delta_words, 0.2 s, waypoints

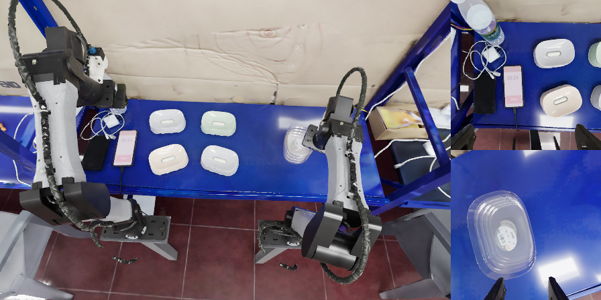R 302 704 413, 12 90 42, 92 5 -38, 42. L -311 556 453, 0 90 44, 100 0 -1, 93. Camera 848, 2 88 48, 100 -2 0

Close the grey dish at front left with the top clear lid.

R right 8 down 7 away 6 tipaway 3 cw 5 tipright 1 close 18
